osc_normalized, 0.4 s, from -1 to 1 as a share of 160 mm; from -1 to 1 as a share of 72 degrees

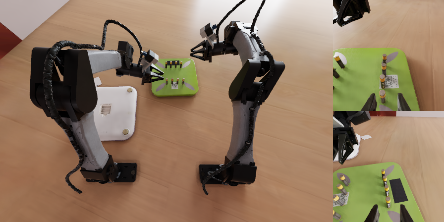R 544 -118 133, 13 94 -30, 99 -14 -1, 28. L 424 37 103, 2 -95 -32, -100 -3 2, 28. Camera 54 4 556, 38 1 -92, 2 -100 0

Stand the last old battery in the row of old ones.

[0.000, 0.000, 0.000, 0.000, 0.000, 0.000, 0.40, 0.068, 0.053, 0.056, -0.003, -0.028, 0.012, 0.39]
